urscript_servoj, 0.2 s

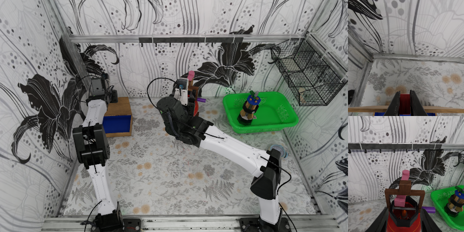R joints 57 112 116 -23 70 19, 392 26 394, 97 -23 -10, -23 -97 0, 46. L joints 11 128 111 -23 8 4, 611 406 178, 79 4 -62, 5 -100 0, 12. Camera -143 68 919, 63 0 -78, -1 -100 0
servoj([1.0010, 1.9623, 2.0225, -0.3976, 1.2276, 0.3346]) # right
rq_move(127) # right
servoj([0.1926, 2.2275, 1.9408, -0.3992, 0.1323, 0.0700]) # left
rq_move(221) # left

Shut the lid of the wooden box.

rq_move(125) # right
servoj([0.1974, 2.1797, 1.8620, -0.3454, 0.1412, 0.0807]) # left
rq_move(227) # left
